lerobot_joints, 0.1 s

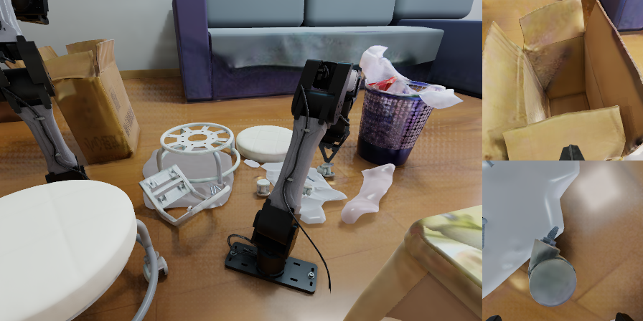R joints -13 127 115 -74 1 -88, 435 -379 86, 5 -1 -100, 96 -26 6, 76. L joints 53 76 128 -82 22 12, 209 453 483, 78 41 -47, 47 -88 0, 0. Camera -361 -340 488, 81 29 -50, 34 -94 0
{"right_j1.pos": -12.9, "right_j2.pos": 126.6, "right_j3.pos": 115.0, "right_j4.pos": -74.4, "right_j5.pos": 0.8, "right_j6.pos": -88.0, "right_grip.pos": 83, "left_j1.pos": 52.9, "left_j2.pos": 75.8, "left_j3.pos": 128.1, "left_j4.pos": -81.8, "left_j5.pos": 22.2, "left_j6.pos": 11.6, "left_grip.pos": 0}

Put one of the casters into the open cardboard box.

{"right_j1.pos": -12.8, "right_j2.pos": 126.7, "right_j3.pos": 111.4, "right_j4.pos": -70.7, "right_j5.pos": 0.9, "right_j6.pos": -87.8, "right_grip.pos": 83, "left_j1.pos": 44.9, "left_j2.pos": 78.9, "left_j3.pos": 126.7, "left_j4.pos": -77.2, "left_j5.pos": 13.7, "left_j6.pos": 1.6, "left_grip.pos": 0}
